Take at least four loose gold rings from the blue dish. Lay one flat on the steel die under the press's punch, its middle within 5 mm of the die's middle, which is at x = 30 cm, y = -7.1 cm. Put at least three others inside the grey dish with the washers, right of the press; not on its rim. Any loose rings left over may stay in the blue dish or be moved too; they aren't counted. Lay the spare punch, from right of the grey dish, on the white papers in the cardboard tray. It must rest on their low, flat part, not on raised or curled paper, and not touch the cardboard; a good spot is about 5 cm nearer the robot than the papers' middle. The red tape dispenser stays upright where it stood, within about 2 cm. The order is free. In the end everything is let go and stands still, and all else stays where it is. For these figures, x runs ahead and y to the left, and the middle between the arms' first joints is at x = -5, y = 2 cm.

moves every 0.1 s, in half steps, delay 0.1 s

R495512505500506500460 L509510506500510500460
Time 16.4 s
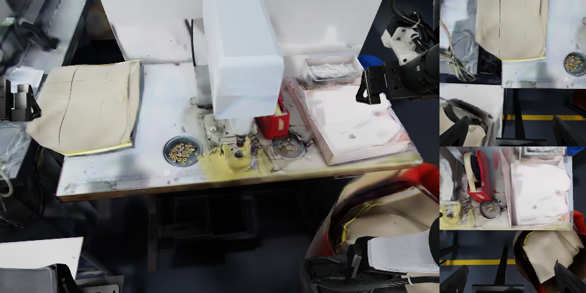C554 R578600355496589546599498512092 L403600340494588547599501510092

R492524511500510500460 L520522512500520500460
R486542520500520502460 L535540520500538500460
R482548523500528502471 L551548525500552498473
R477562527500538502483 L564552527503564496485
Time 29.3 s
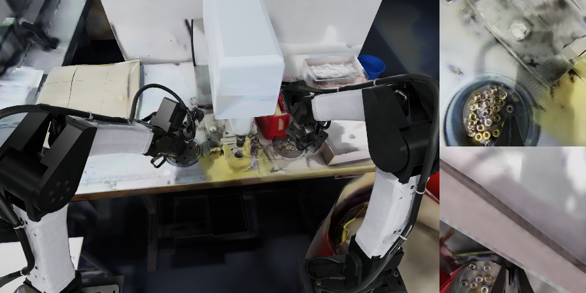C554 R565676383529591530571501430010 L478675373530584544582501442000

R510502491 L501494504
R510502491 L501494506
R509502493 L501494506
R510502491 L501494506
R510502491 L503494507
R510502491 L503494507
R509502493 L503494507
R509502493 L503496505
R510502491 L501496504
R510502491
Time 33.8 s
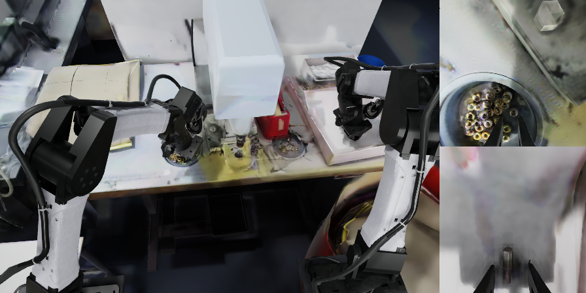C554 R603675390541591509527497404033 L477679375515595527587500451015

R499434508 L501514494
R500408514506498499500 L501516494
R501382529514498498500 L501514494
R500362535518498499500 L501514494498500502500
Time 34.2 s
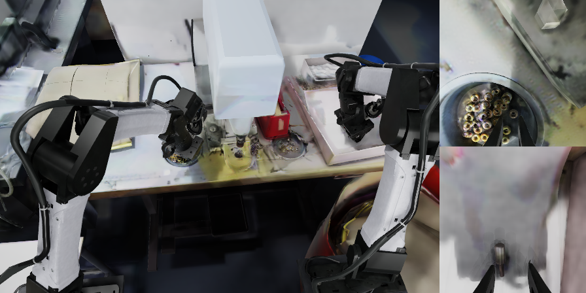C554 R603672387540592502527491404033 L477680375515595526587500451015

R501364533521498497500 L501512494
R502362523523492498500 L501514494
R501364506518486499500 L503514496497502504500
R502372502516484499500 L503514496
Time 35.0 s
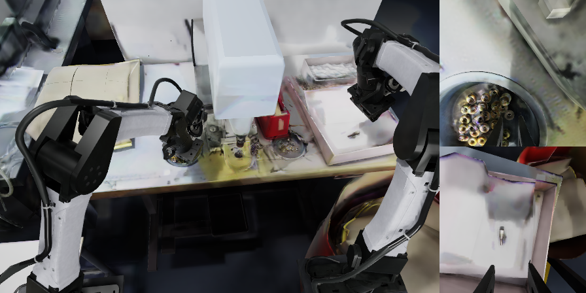C554 R603646385540591512538495408033 L477682374513596525587500451015

R500442465506466503500 L502504498
R497450469506466503500 L502504500
R498448475508470503500 L504504499
R497450481508474501500 L502504498
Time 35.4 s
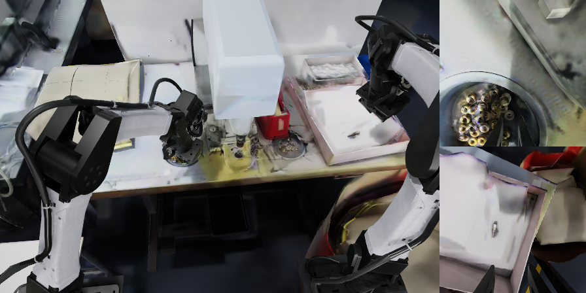C554 R604641379537592516551495414033 L477682374513596525587501451015

R498454486508478501500 L504502501
R496456487508480501500 L502502500
R498458488510482502500
R498456486510482502500
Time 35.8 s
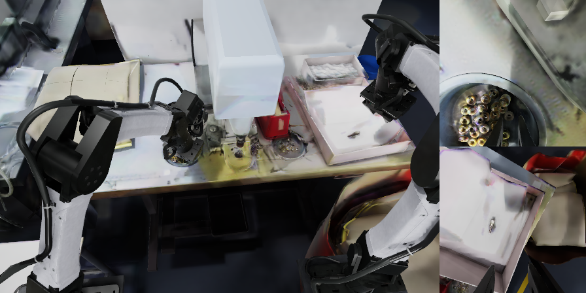C554 R604638376535592519558494419033 L477682374513596525587501451015

R498456488510484502500
R497460491510488502500
R495466495510490502500
R496468497510494502500
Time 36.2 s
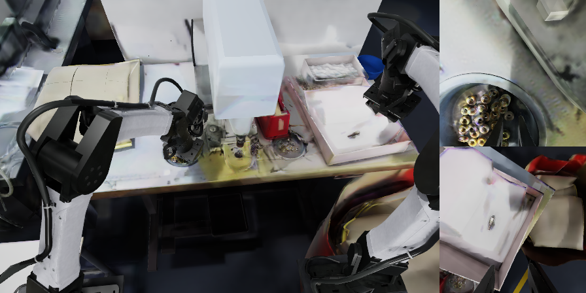C554 R604637375534592521562495422033 L477682374513596525587501451015

R496468497510494502500
R498466500510496502500
R498466500510496502500
R498470500510496502500
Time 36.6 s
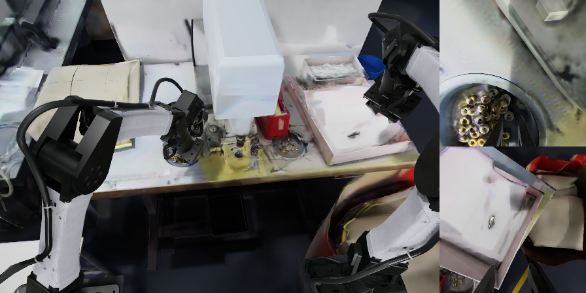C554 R604636375533592522563496422033 L477682374513596525587501451015

R498480500506496501500
R498490502
R499496504
hold
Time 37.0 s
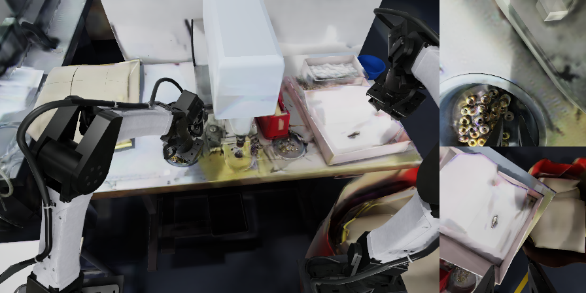C554 R603633374532591525564498423033 L477682374513596525587501451015

hold
hold
hold
hold
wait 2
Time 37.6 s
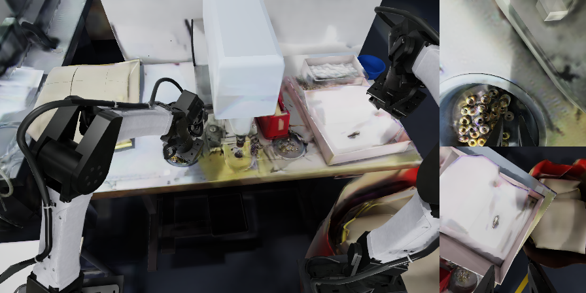C554 R603632375532591526564499424033 L477682374513596525587501451015

R500504500
R500504500
R500504500 L500500498
R500504500 L500498500
R500504500 L500496500
R500504500 L502496502500498498500
R500504500 L502496502
L503496505
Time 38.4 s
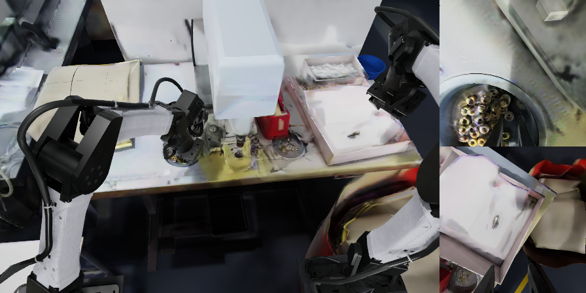C554 R603632375532591526564499424033 L477682374513596525587501451015

L503498505
L503500505
L501500504
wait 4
L502500502500500498495
L502500502500500498495
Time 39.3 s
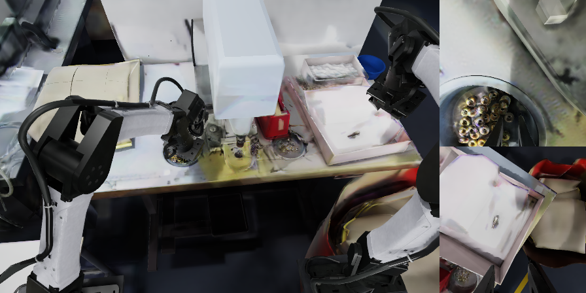C554 R603632375532591525564499424033 L477682375513596525587501451014

L502500502500500498495
L502500500500500498495
L502500500500500498495
L502500500500500498495
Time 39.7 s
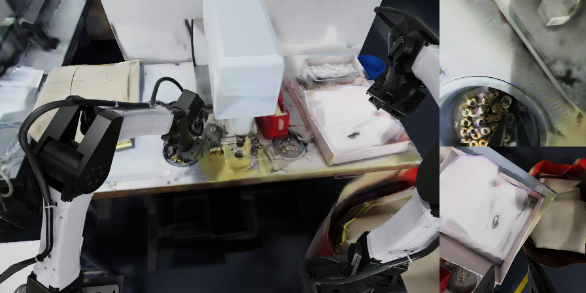C554 R603632375532591525564499424033 L477682375512596525587502451010

L502500500500500498507
hold
hold
hold
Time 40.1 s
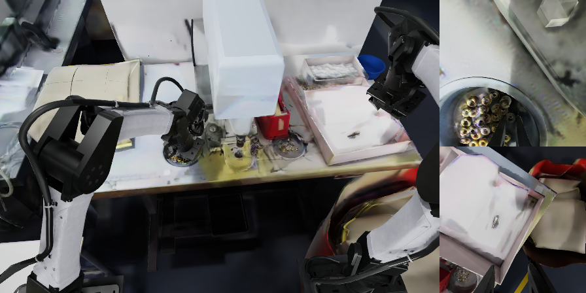C554 R603632375532591525564499424033 L478682375513596526587502451010

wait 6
L500480498503500496500
L500458500507498495500
L495416493511498494500
L492372486515496492500
L494350463535490486500
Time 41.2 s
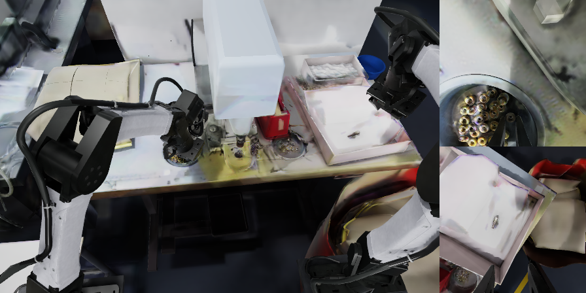C554 R604632375532591525564499424033 L477681374513596525587501451010

L499346443555484477500
L499386413561482476500
L490426401559478476500
L498458406556472479500
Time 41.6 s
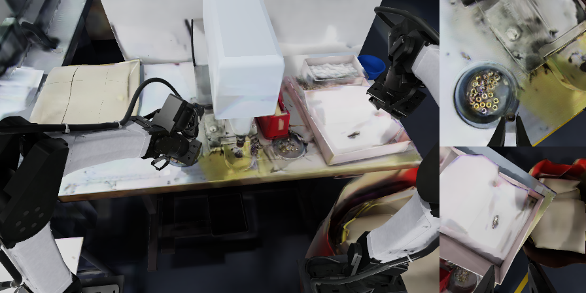C554 R604632375532591525564499424033 L480663363527582550588501453010

L506470414556470479500
L550474454550470482500
L579480489541468485500
L602486523533468487500
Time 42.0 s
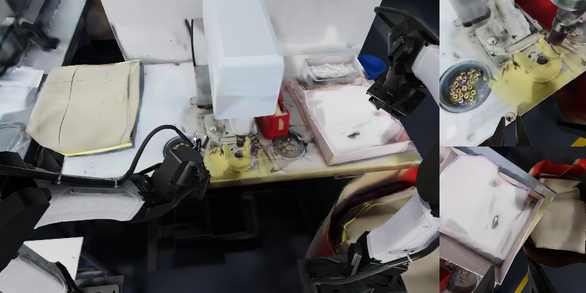C554 R604632375532591525564499424033 L490661349534561572590501457010

L614490535528470489500
L626472548524476488500
L632468547518480489500
L634472547507484493500
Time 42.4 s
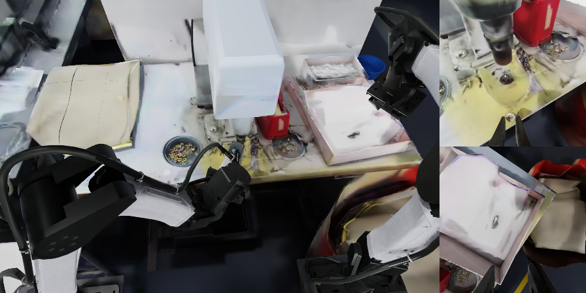C554 R604632375532591525564499424033 L512666352530553579593504462010

L636478545501488494500
L632474561499490494500
L627470576497492491500
L609468602498492489500
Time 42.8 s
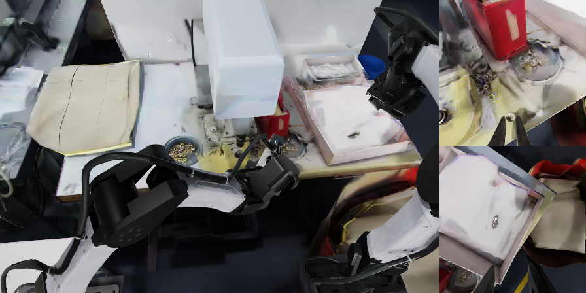C554 R604633375532591525564499424033 L535670360527557578593506464010

L593466619496494487500
L559492609495494491500
L533514595497492493500
L513530557498494498500
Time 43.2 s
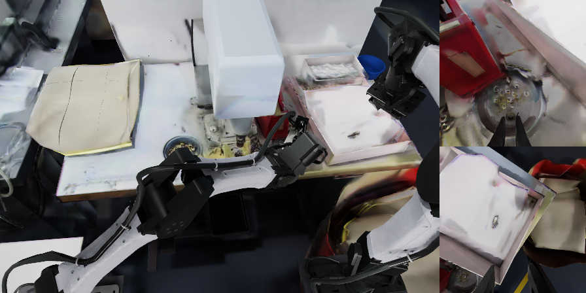C554 R604633375532591525564498424033 L551673375527560575593502464010

L507530530500496500500
L501504516
L496496513
L492496511
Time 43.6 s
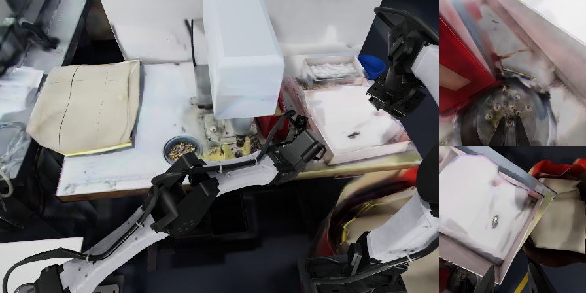C554 R604633375532591525564498424033 L554678379527561575594501465010

L490496510
L490494510
L490496510
L490494510
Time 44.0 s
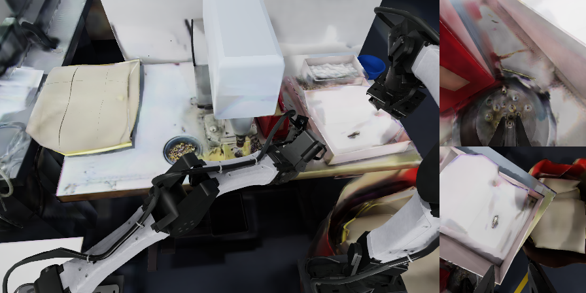C554 R604633375532591525564498424033 L554678379527561575594501465010

L492494511
L492494511
L492494509
L495494507
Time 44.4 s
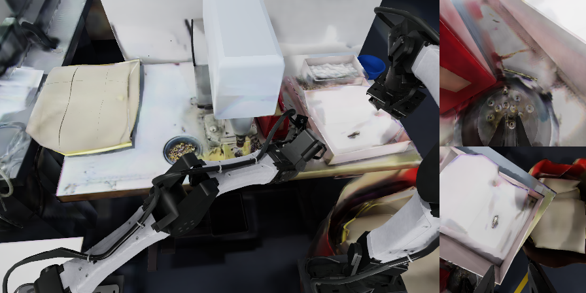C554 R604633375532591525564498424033 L553678379526561574594502465010

L495494505
L498494502
L500494500
L502496498
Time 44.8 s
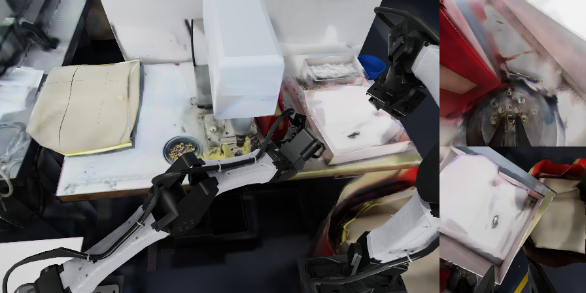C554 R604633375532591525564498424033 L552678380525561575594502466010

L502496498
L502496498
L502496498
L502496498
L502496498
L502496498
L502496498
L502496498
L502496498
L502496498
L498478489500500500514
L493460481500500500508
L476442447
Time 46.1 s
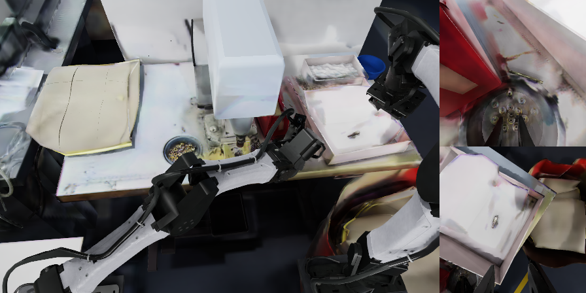C554 R604633375532591525564498424033 L552678380525561575594503467017

L461424420
L447420394
L439422380503502492500
L414434396503502492500
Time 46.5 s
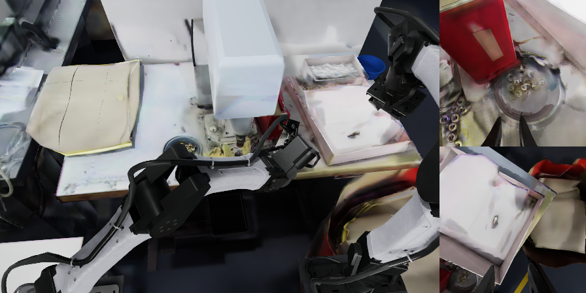C554 R604633375532591525564498424033 L543673368523563575594504467018

L392444417503500494500
L375456436
L369464445
L364468465500500498500
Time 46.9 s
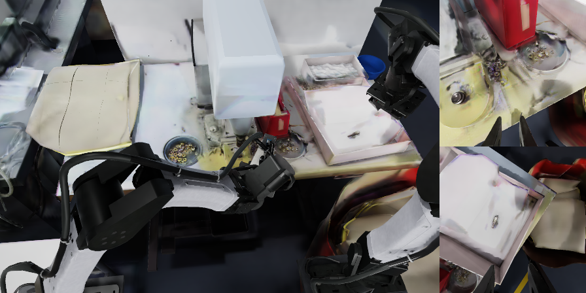C554 R604633375532591525564498424033 L525668353525562575594503466018

L361472481
L358474510498502498500
L361480521
L372492539489508502500
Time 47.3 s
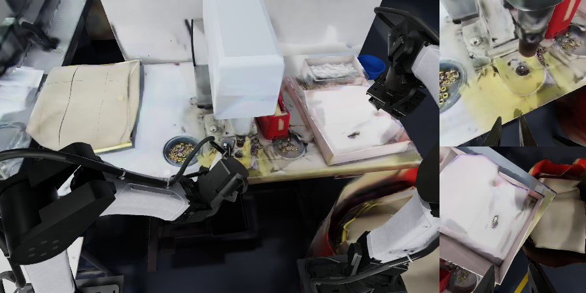C554 R604633375532591525564498424033 L500665351523562575595501470018

L382502551483512507500
L410516574470516509500
L435528584460522509500
L475534585463522504500
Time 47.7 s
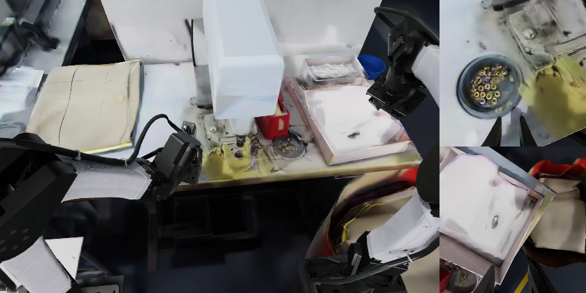C554 R604633375532591525564498424033 L476668362515573567597503474018

L499544579469522501500
L509554542475518502500
L510552524482514501500
L514526513492510499500
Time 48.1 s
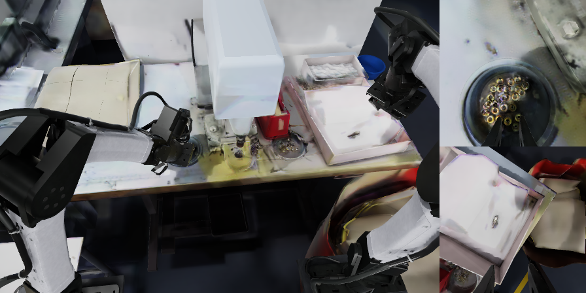C554 R604633375532591525564498424033 L472677373514584552595502470018

L512506510496508497500
L510494510501506496500
L510492510501506496500
L509494510500506498500
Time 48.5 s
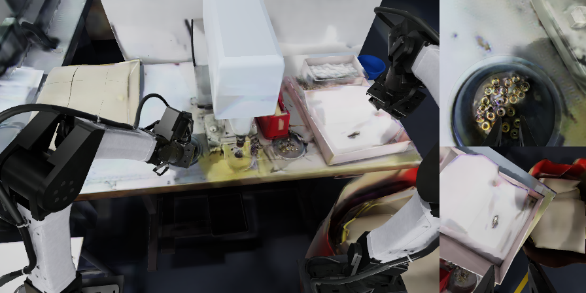C554 R604633375532591525564498424033 L472680373515585550595502469018

L509494510500506498500
L507496507
hold
hold
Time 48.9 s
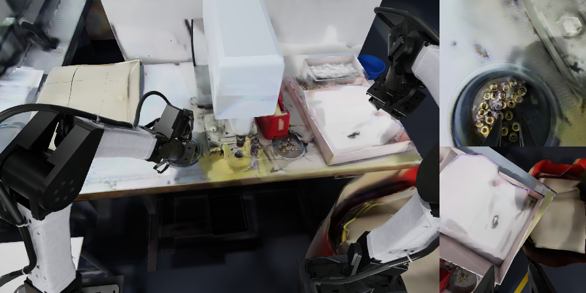C554 R604633375532591525564498424033 L473679374517585550594501467018

hold
hold
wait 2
L497502504500498500495
L495504505500498500495
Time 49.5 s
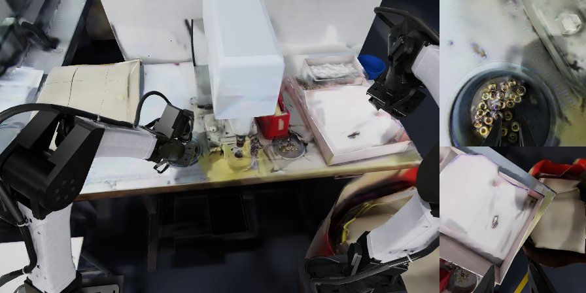C554 R604633375532591525564498424033 L473679374517585550594501466017

L495506505498498500495
L495508505498498500495
L497508504498498500495
L500510502498500502495
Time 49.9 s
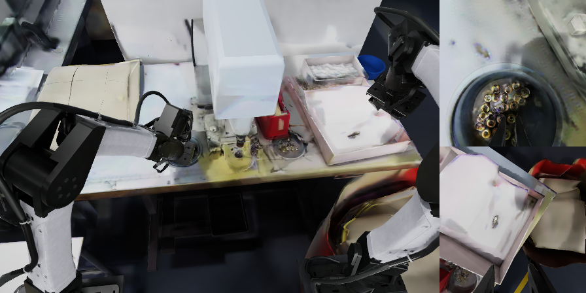C554 R604633375532591525564498424033 L472680375517586549594501467007

L500510500498500502495
L500510500
L500508500
L500506498
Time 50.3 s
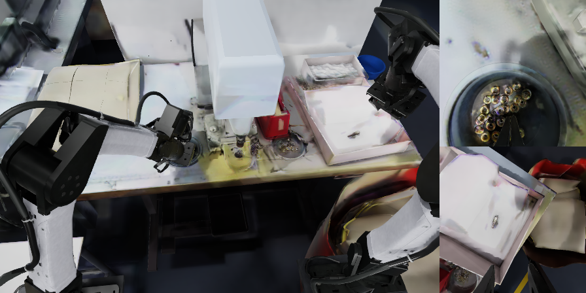C554 R604633375532591525564498424033 L472681376516586548594501467000

L500506498500500500507
L498506498
L498506498
L499506496
L499508496
L499506496
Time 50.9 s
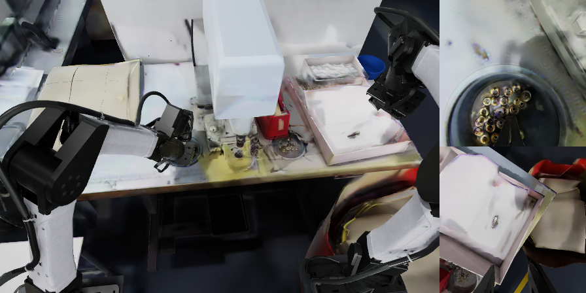C554 R604633375532591525564498424033 L473681376516586549594501467000

L497506493
L497506493
L497506493
L497506493
L497506493
L497506493
L497506493
L497506493
